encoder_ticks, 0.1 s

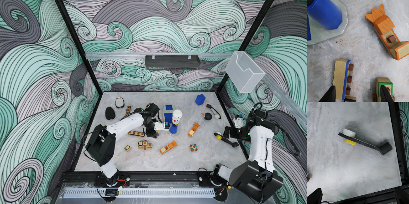R joints -33 67 63 -73 -4 -18, 191 -415 168, 24 -6 -97, -27 -96 0, 95. L joints -38 97 74 -52 14 52, 253 48 108, 6 -35 -94, -100 2 -7, 59. Camera -138 68 869, 66 -1 -75, 0 -100 0
1674,2811,2769,1213,2003,1847,95,1614,3149,2887,1459,2204,2634,59

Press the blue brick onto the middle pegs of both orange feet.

1674,2811,2769,1213,2003,1847,95,1713,3163,2922,1377,2291,2799,67
